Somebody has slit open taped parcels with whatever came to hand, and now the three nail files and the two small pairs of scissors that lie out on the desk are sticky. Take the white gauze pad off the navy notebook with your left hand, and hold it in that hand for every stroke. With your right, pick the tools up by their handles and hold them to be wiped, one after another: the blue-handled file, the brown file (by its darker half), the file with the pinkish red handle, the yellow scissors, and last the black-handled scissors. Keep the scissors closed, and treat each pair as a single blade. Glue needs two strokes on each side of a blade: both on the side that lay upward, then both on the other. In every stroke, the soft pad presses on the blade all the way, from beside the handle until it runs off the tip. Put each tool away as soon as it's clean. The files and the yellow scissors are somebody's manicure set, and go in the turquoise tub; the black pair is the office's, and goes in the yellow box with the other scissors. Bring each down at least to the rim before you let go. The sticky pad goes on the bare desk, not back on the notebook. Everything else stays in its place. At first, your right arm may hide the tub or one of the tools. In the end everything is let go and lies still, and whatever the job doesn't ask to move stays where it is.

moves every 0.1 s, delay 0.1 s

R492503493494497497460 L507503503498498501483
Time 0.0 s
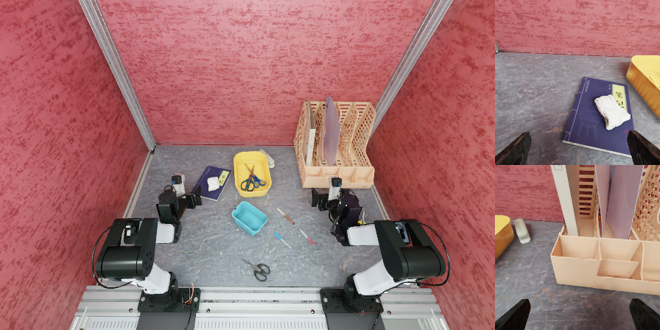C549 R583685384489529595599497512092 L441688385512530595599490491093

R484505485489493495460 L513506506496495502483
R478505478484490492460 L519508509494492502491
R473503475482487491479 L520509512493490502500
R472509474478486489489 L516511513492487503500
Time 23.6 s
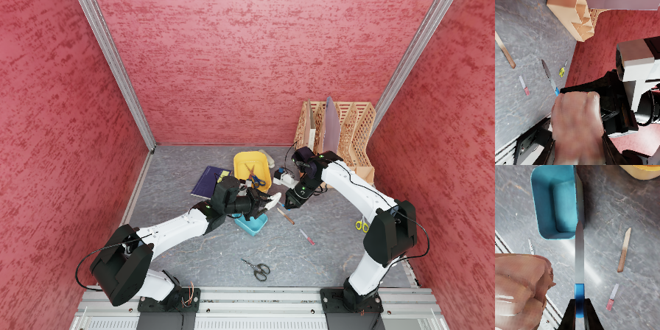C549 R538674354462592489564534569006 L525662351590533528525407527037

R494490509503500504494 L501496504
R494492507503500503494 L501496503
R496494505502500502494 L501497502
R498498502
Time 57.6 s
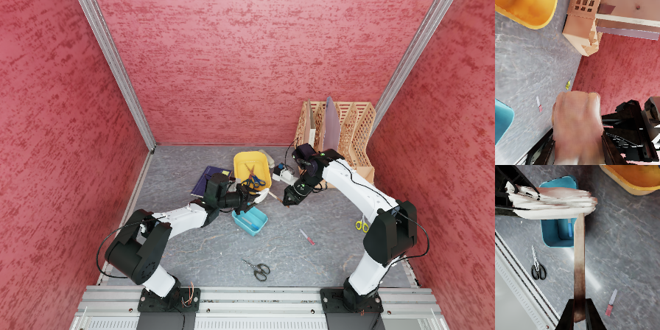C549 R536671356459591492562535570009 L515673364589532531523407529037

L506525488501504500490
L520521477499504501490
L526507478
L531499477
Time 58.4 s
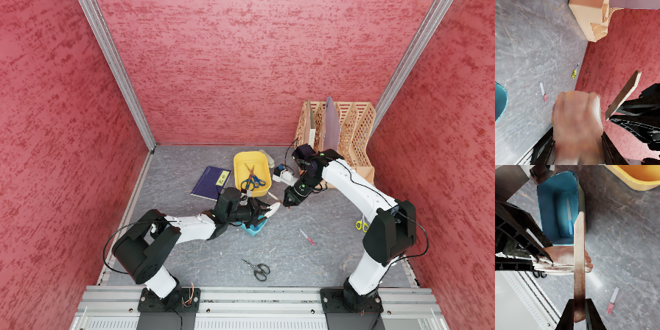C549 R536672356459591491563535570009 L527679350591533525526407527037

L505476512501496498490
L506474513501497499490
L499481515
L490490517
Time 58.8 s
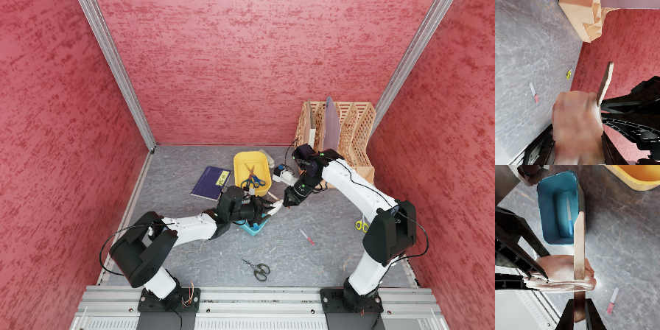C549 R536672356459591491563535570009 L528675351591533527525407527037

L485490521
L483489522
L485488520503502498490
L486489518503503498490
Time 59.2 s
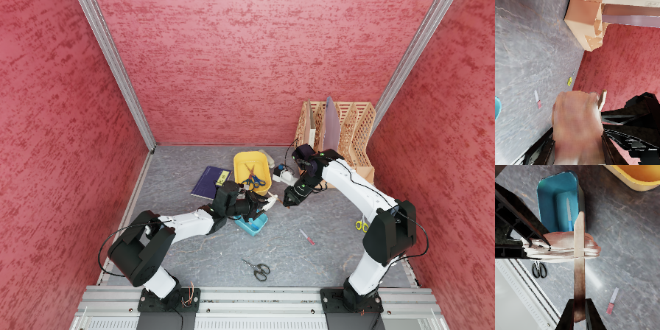C549 R536672356459591491563535570009 L523675357589534530525408530037

L486489518503504498490
L486490518504504498490
L486490519504504498490
R501500498 L486492520504504499490
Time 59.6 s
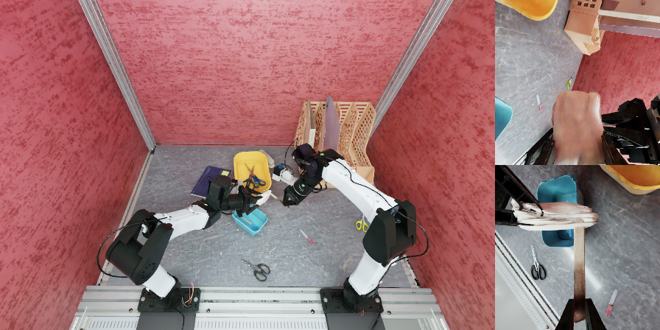C549 R536671357459591492562534570009 L517674362589533530524408530037

R501500498 L483488510503501499490
L481488496502498500490
L474489483500494501490
L468486479500491500490
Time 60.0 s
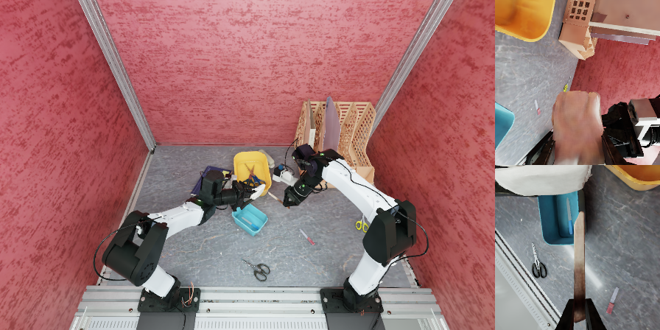C549 R536672356459591491563535570009 L511670364589531534522406527037

R489506499503499497492 L462488486499487501490
R479512498506498494492 L459494492497484501490
R469518498509497490492 L457500496495483502490
R464522500510498489492 L456503497494482502490
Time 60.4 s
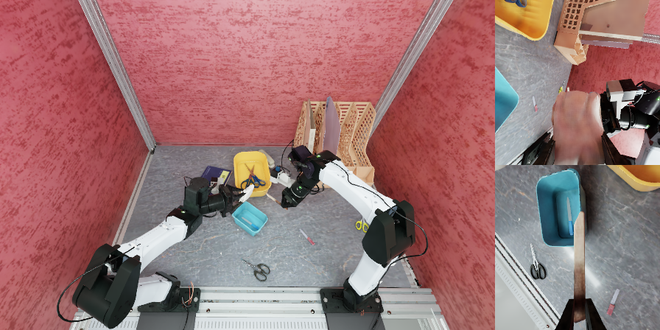C549 R533673354463592492562531572009 L500663358585527545517405525037

R464525505511499488491 L456502497494482502490
R465529508511501487492 L456503496494482501490
R466530510512501487492 L456503496494482501490
R465527511513501488492 L456505496493482501490
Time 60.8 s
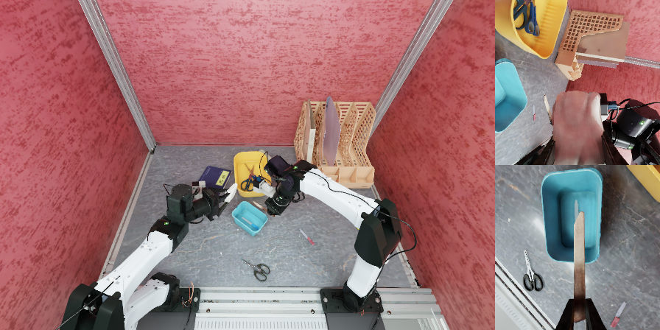C549 R520682350477597498561516578009 L485659357574526562511404528037

R469528514513502492492 L470508498493488501490
R473532515512502494492 L484511499493493501490
R483524514509503496492 L495514500493498502490
R491528512506502497492 L497514501493499502490
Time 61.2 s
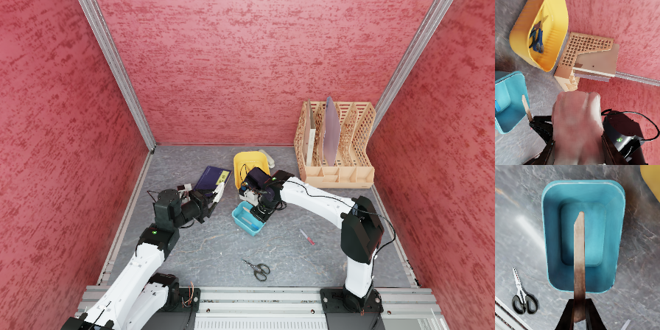C549 R512688351484599506560505580009 L478658356567527569508405529037

R496530509504502498492 L498511501495499501490
R497533507503501499492 L498509502496499501490
R496527506 L498506502497499501490
R495523506 L498505502
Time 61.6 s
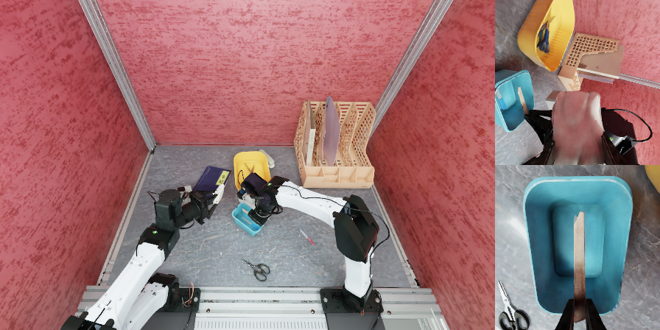C549 R512695352486599508561502579009 L478660356567530568509406533037

R494519507 L499502501
R495520506
R496520504 L500498501
R497520504 L500498500
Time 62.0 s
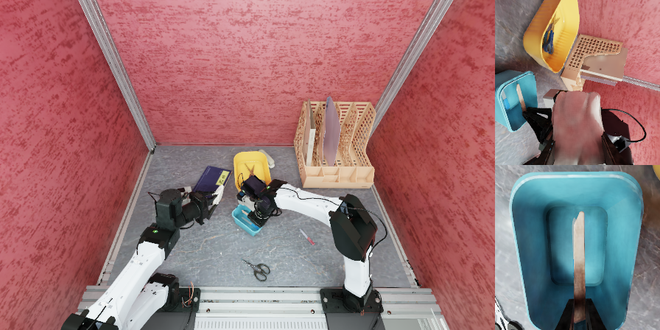C549 R512699353485598509561502579009 L477661356566532568509407535037

R497519504 L500498500
R497518504 L500498500
R498517503 L500498500
R498515503 L500498500
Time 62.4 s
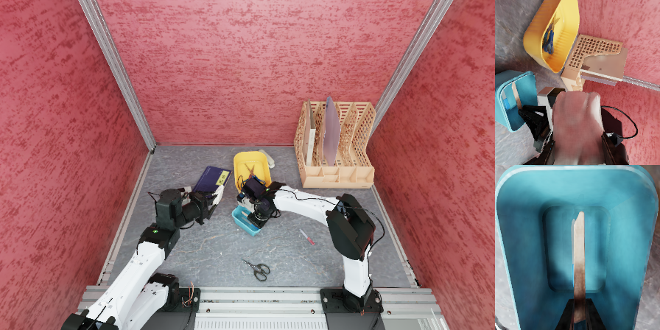C549 R511702353485598510561502579009 L477661356566532568509407535037

R498512503 L500498500
R498510503 L500498500
R499510503 L501498500
R499510502 L501498500
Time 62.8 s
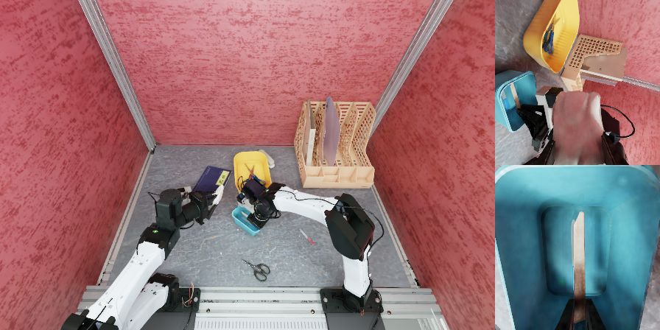C549 R511703353485598510561502579009 L477661356566532568509407535037

R499510502 L501498500
R499509501 L501498500
R499506501 L501498500
L500498500
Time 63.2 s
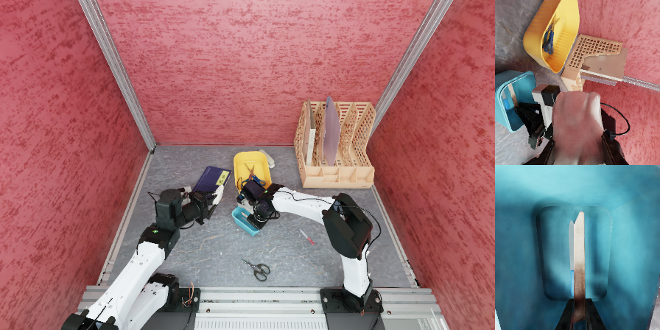C549 R511705353486598510561501579009 L477661356566532568509407535037

L500498500
L500498500
L501498500
L501498500
R500499499500500500514
R500499499500500500511 L500498501
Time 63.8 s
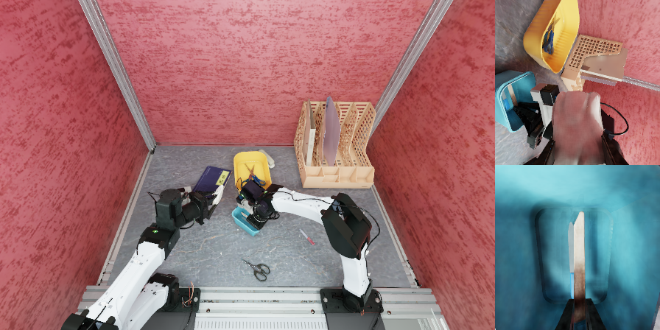C549 R511706354486598511561500579010 L477661356566532568509407535037

R500499500500500500509 L500498501
L500498501
hold
hold
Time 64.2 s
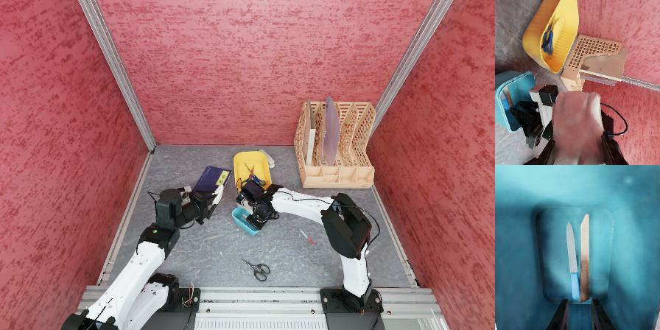C549 R511706353486598511561500579020 L477661356566532568509407535037

R501487500
R501476500
R501462500
R499449502
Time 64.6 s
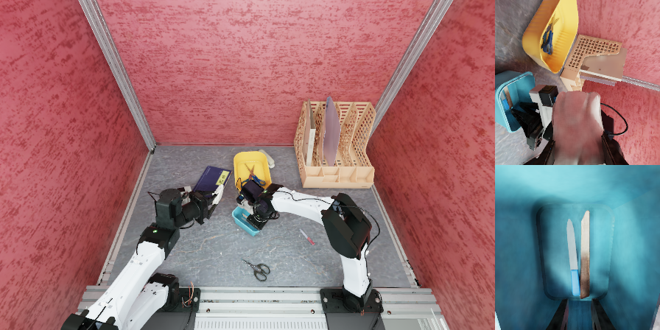C549 R511704353488599509561500579020 L477661356566531568509407535037

R509448498501502502500
R520449493502503502500
R534465487501505502500
R543481485501506502500
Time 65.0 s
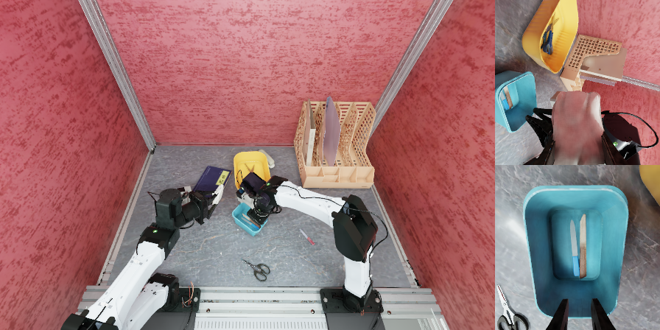C549 R512692352486598511562500579020 L477661356566531568509407535037

R549497485501507501500
R545502487502508502500
R538500491504507504500
R535498494505507505500
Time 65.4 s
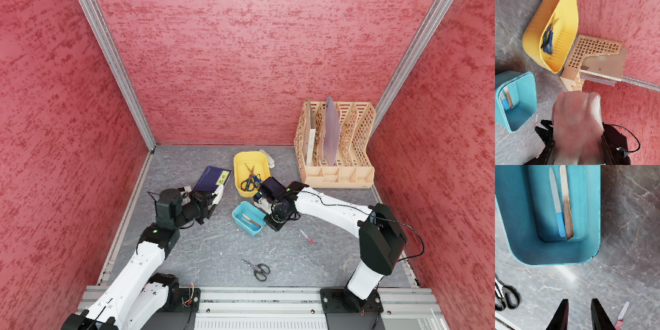C549 R528693346489599510567500574020 L477661356566531568509407535037

R535497495506507505500
R536499494506507505500
R537501493505506505500
R537501493505505505500
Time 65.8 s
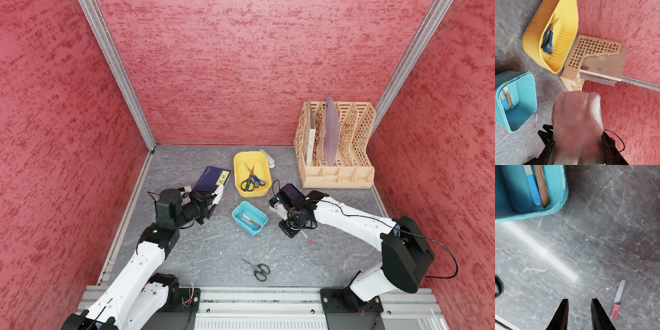C549 R542695341488598513573500568020 L477661356566531568509407535037

R536502493505503504500
R535503492505502504500
R532504492504500504500
R527504493503499504500
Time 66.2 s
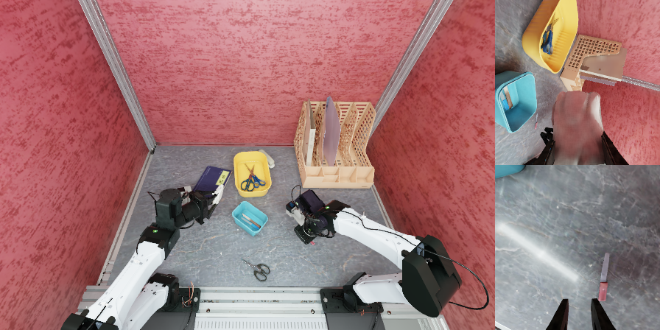C549 R556698338488598516578499562020 L477661356566531568509407534037

R520502495503498504500
R510500497503497503500
R507499498503497503500
R507500498502497503500
